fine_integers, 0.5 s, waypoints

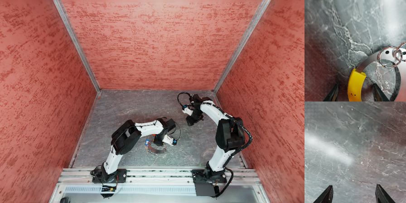R 330 -248 93, 0 0 -100, 56 -83 0, 56. L 216 -6 13, -1 1 -100, -95 32 1, 47. Camera -122 55 895, 63 -1 -78, 0 -100 1
33004,-24766,9251,29994,9269,-68,5576,21641,-554,1325,18315,-25504,-158,4653

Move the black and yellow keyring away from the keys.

32993,-24768,9251,29992,9280,-86,5584,21687,-301,1197,18533,-25392,-211,308
